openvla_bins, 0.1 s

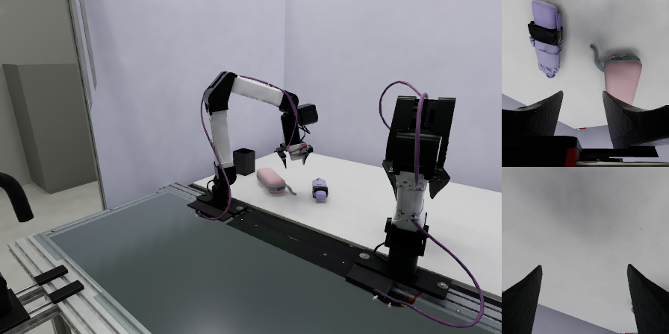R 464 80 895, 11 69 71, -99 13 2, 93. L 167 -11 1194, 19 94 28, -98 21 -2, 66. Camera 511, 0 -94 -34

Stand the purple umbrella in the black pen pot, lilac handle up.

128 128 128 128 128 128 255 136 134 122 130 133 134 182
